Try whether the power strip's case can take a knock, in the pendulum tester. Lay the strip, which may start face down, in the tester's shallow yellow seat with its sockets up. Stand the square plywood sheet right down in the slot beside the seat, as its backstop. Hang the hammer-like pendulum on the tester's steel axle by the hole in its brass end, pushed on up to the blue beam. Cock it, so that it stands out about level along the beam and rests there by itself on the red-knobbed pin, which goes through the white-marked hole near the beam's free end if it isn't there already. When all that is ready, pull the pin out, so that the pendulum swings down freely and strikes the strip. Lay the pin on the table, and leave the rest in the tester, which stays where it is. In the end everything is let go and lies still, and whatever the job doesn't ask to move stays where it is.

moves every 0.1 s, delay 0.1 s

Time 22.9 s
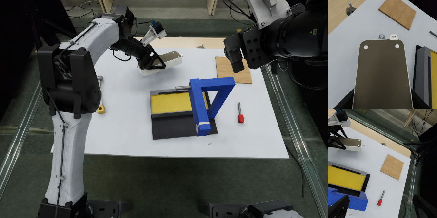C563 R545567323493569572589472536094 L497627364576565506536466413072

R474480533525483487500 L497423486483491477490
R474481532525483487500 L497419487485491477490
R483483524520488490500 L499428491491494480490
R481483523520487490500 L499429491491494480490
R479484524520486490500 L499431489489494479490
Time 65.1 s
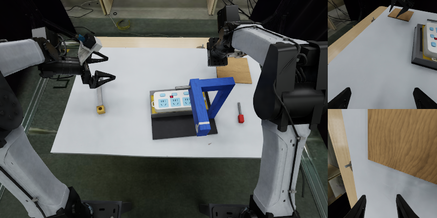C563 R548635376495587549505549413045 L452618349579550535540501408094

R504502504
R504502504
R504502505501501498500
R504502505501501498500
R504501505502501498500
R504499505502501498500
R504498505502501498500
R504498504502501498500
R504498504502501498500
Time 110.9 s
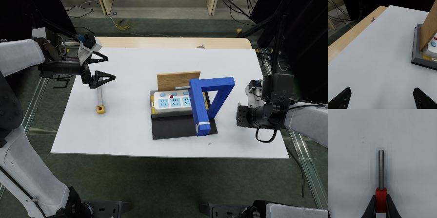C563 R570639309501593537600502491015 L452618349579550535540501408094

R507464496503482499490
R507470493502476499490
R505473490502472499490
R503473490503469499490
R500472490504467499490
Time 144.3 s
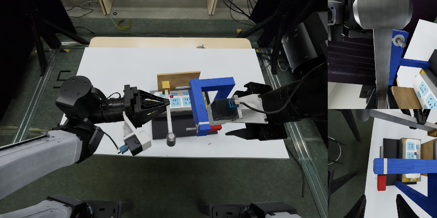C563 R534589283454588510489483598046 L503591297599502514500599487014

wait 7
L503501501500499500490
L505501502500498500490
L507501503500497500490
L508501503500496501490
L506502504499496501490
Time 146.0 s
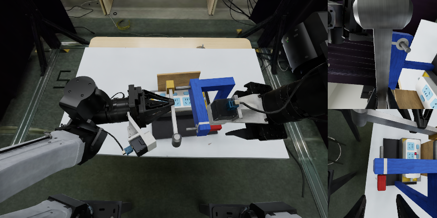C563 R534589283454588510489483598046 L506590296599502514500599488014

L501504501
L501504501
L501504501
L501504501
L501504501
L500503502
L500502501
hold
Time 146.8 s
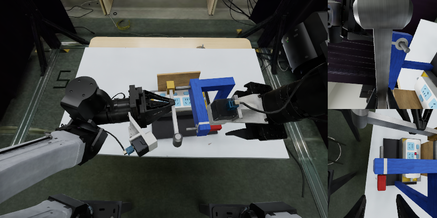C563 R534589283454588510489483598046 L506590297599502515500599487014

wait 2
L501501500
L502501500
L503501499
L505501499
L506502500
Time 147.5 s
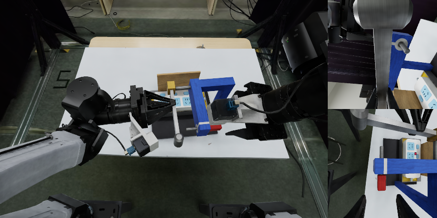C563 R534589283454588510489483598046 L507590296599503515499599487014

L507504501
L507505503
L508505504
L509504504
L508503504
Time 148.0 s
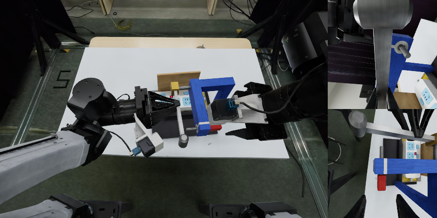C563 R534589283454588510489483598046 L510591296599503515499599487014

L508503504
L508504504500500499490
L507504504
L508503504
L508503503500499500490
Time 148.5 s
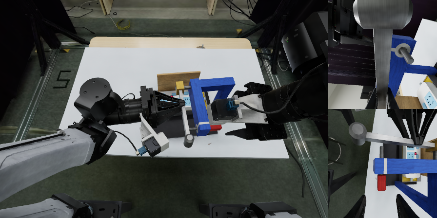C563 R534589283454588510489483598046 L513591297599502514500599488014

L507503503
L507504504
L507504504
L509504504501500500490
L509504503
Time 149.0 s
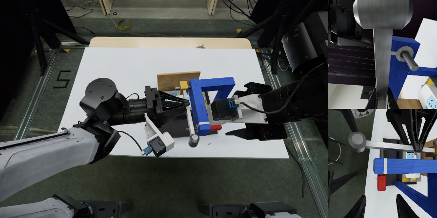C563 R534589283454588510489483598046 L515591297599502515500599489014

L506504503
L503504503
L502504503
L501504503
L501504503
L501504503
L501504503
L502504503
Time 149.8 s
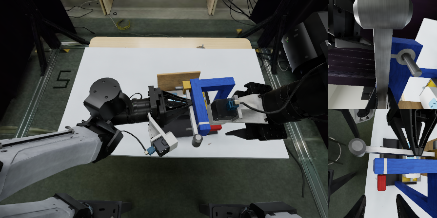C563 R534589283454588510489483598046 L517591297599502515500599490014

L500500500
hold
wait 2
L499500500500500500514
hold
L499502500500500500509
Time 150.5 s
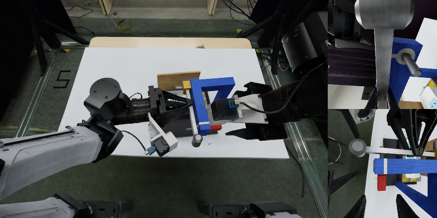C563 R534589283454588510489483598046 L517591297599502515500599490021

L499504500
L499506500500500500509
L499507500500500500510
L499510499500500500517
L498512499500500500512
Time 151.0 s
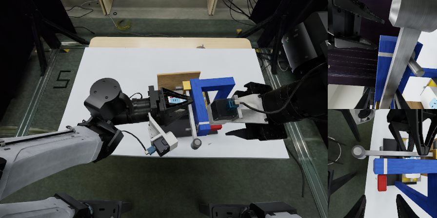C563 R534589283454588510489483598046 L517591297599501515500600491037

L498516499499500501518
L498520498497500502512
L498519498496500502506
L497518497495500502500
L497517497495500502500
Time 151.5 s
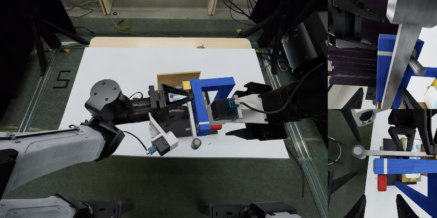C563 R534589283454588510489483598046 L517591298599499515502600495057

L497518497495500503500
L497519497494500503500
L497519497494500503500
L497519497494500503500
L497519497494500503500
L497519497494500503500
L497519497494500503500
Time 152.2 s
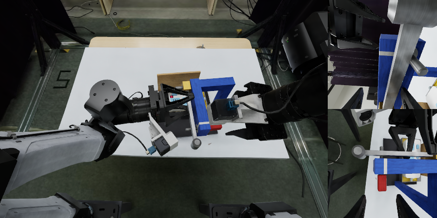C563 R534589283454588510489483598046 L517591298599498515502600495057

L498516498494500503500
L498512498496500502500
L498512498496500502500
L498512498496500502500
L498512498496500502500
L498511498496500502500
L499510499496500502500
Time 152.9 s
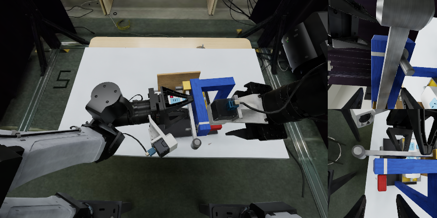C563 R534589283454588510489483598046 L517594297599500515501600493057

L499506500
L499505500
L499505500
L500505500
L500505500
L499505500
L499505500
L499505500
L497505499
L493504499
R500500500501500500500 L485503498
L477501498
R499503501501500499500 L469497496
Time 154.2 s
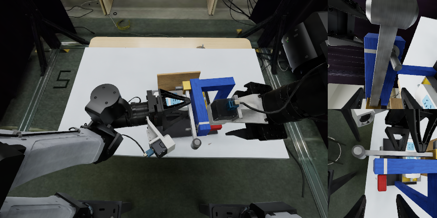C563 R534589283454588510489483598046 L515596297599502516500599490057

R497506501 L465493494501501500500
R495511501500500498500 L462493497501499500500
R494514502500501497500 L460494501501498500500
R493515503500501496500 L460496507500495500500
R494514504500502496500 L462497511499493500500
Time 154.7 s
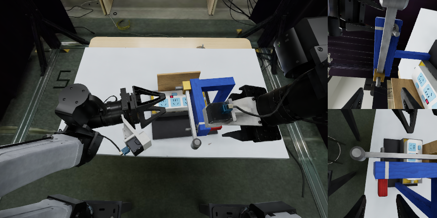C563 R533591283455589510487483598046 L499594300597501524501600491057

R496511504501502496500 L472497507499494500500
R497509504501502497500 L476496506499495500500
R498507504501502497500 L479497506499495500500
R498506503501502498500 L479497507499494500500
R499506502 L482497506499495500500
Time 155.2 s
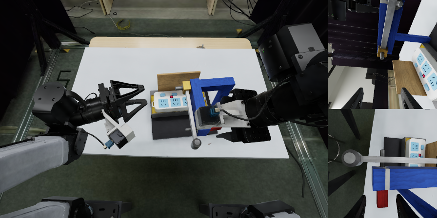C563 R531595284457590510487483598046 L487593305594501535502600491057

R500505501 L489497503
R500503501 L491497502500498500500
R499502501 L492496502
R499502500 L490496503500498500500
R499503500 L490496503
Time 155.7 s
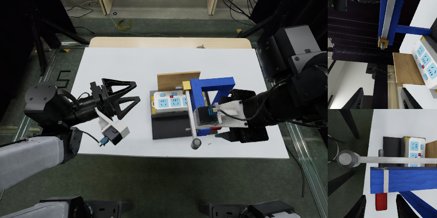C563 R531596285458590511488483598046 L482593308592501540503599490057

R500503500 L491495503500498500500
R500503500 L494495502
R500503499 L495494502
R500503499500501498500 L495494502501499500500
R500503499 L495494502
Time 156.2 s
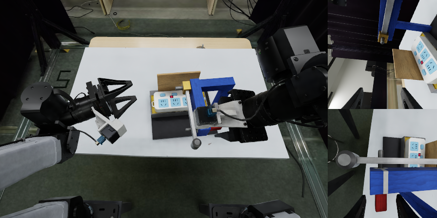C563 R531596285458590511488483598046 L480593309590502543503599489057

R499502500 L497493502
R500502500 L498493501
L498493501
L498493501
L498493501
L498493501
L498493501
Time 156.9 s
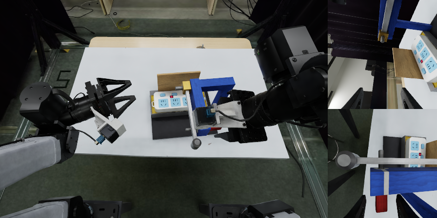C563 R530596284459590511488483598046 L479593309590502543503599489057

L498494501
L499496500
hold
hold
hold
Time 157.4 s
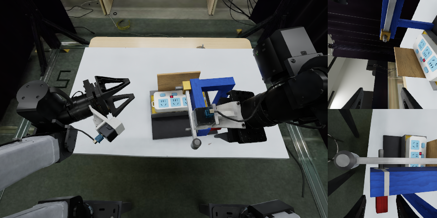C563 R531597284459591511489483598046 L479592309590501544503599490057

R499500500500499500460
R499500500500500500460
R500500500500500500476
R500500500499500500485
R500500500499500500485
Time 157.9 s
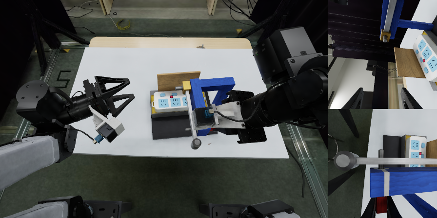C563 R531597284460591511489483598017 L479592309590501543503599490057

R500500500500500500485
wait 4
R501501500499500502490
R502501500499500503490
R504501500499499504490
R506501500499499504490
R508501500500499503490
R508501500
R506501500
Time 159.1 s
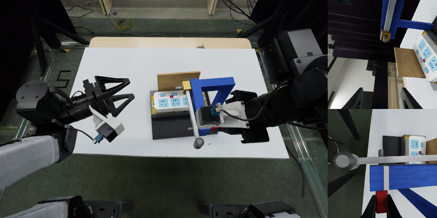C563 R532597285456589511490483598017 L479592309590501543503599490057

R505500500
R504500500
R503500500
R503500500
R503500500
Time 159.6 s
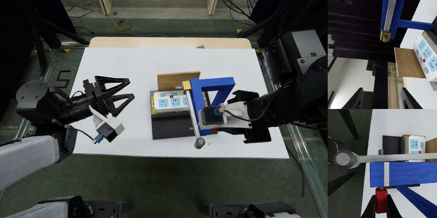C563 R533597285456589511490483598017 L479592309590501543503599490057

R503500500
R503500500
R503500500
R502500500
hold
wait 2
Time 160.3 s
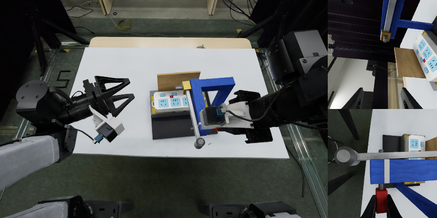C563 R533597285456589511489482598017 L479592309590501543503599490057

R502500500
R505500500
R512500501
R518500501
R524500502
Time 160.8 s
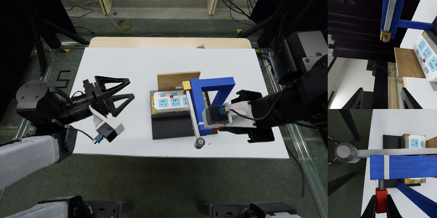C563 R535597285454588510490484598017 L479592309590501543503599490057

R526500503
R528500503501498498490
R527499504502497499490
R527504503501499498490
R527508501500500499490
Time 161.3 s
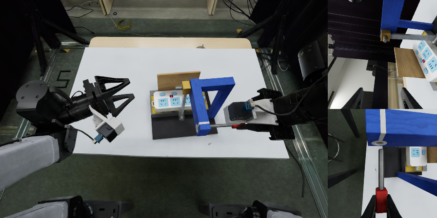C563 R547598286455589511493485599016 L479592309590501543503599490057

R526518499498505498490
R527527499496509498490
R519527498496508498490
R520530503496510498490
R522532507497512498490
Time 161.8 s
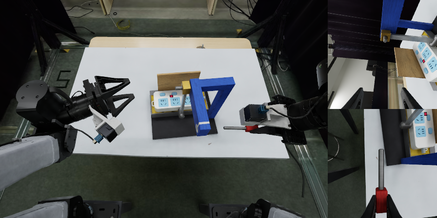C563 R557605286458590511503489599016 L479592309590501543503599490057

R523534508496514498490
R524536511496515497490
R525536515496516497490
R524535516496516497490
R524535518496517497490
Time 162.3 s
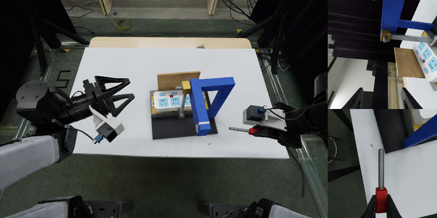C563 R566618289461591512519496598016 L479592309590501543503599490057

R524535520497517497490
R522532519497516497490
R519530517498514498490
R514526514498512498490
R511523511499510498490
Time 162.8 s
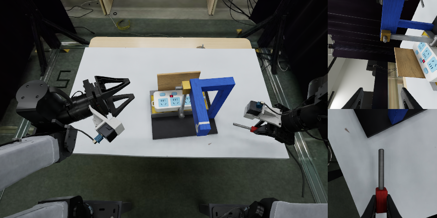C563 R574631295465593513535500594016 L479592309590501543503599490057

R507516508499508498490
R505514505499506499490
R503514503499504499490
R501515501499503500490
R500514499499503500490
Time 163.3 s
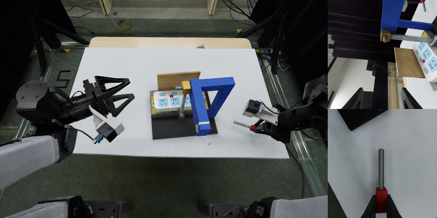C563 R576636298467593514540500592016 L479592309590501543503599490057

R500512500499503500490
R500512500
R500511499
R499510498
R499508498
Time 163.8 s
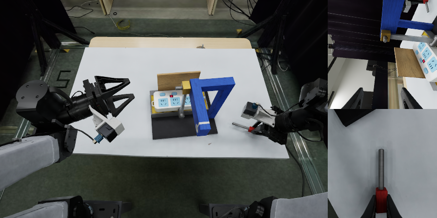C563 R577640298467593514541500591016 L479592309590501543503599490057

R499506499
R499506498
R498505498
R498505498
R498505497
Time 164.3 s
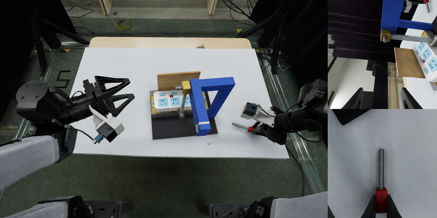C563 R577641298468593515541500591016 L479592309590501543503599490057

R498505497
R498505497
R498504497
R498504497
R498504497
R498504497
R498504497
R498504498
R499503499
hold
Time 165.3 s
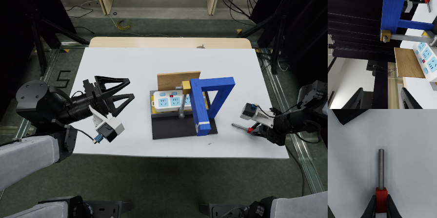C563 R577642297468594514542501591016 L479592309590501543503599490057

hold
hold
R499500500500500500527
R499500500500500500527
R499500500500500500521
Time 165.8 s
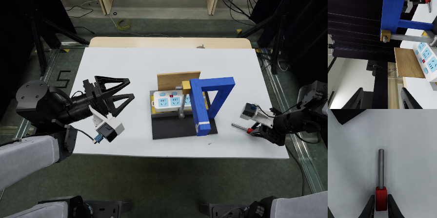C563 R577642298468594514543501590031 L479592309590501543503599490057

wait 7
R500497500
R500494500
R500486500
R500478500
R501463503503500500500
